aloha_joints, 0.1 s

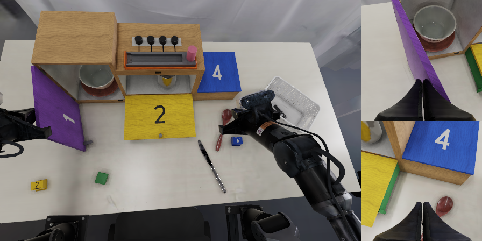R joints 13 70 -47 3 31 -3, 322 -222 211, 62 15 -77, 24 -97 0, 0. L joints 13 65 -53 -24 46 35, 316 301 258, 66 -12 -74, -19 -98 -1, 0. Camera 150 -6 707, 29 -10 -95, -5 -99 9
[0.225, 1.131, -0.931, -0.418, 0.806, 0.611, 0.00, 0.235, 1.227, -0.818, 0.050, 0.548, -0.057, 0.00]

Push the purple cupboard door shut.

[-0.007, 1.181, -0.953, -0.337, 0.727, 0.465, 0.00, 0.235, 1.227, -0.818, 0.050, 0.549, -0.057, 0.01]
